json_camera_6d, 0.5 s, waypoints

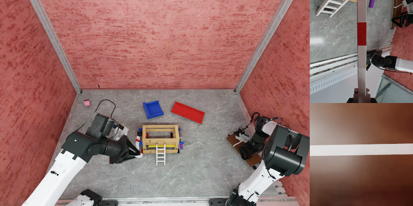R 517 282 899, 7 74 67, 90 -33 28, 82. L -73 200 645, 73 37 57, 65 -63 -42, 15. Camera 885, 1 -64 -77
{"right": {"position": [0.517, 0.282, 0.899], "rotation": [-0.432, -0.581, 0.690, 0.900, -0.333, 0.282], "gripper": 0.082}, "left": {"position": [-0.073, 0.200, 0.645], "rotation": [-0.203, -0.679, 0.706, 0.648, -0.633, -0.423], "gripper": 0.015}}

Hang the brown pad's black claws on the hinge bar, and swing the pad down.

{"right": {"position": [0.458, 0.141, 0.892], "rotation": [-0.652, -0.610, 0.449, 0.755, -0.574, 0.317], "gripper": 0.041}, "left": {"position": [-0.110, 0.083, 0.634], "rotation": [-0.628, -0.311, 0.714, 0.305, -0.942, -0.142], "gripper": 0.000}}
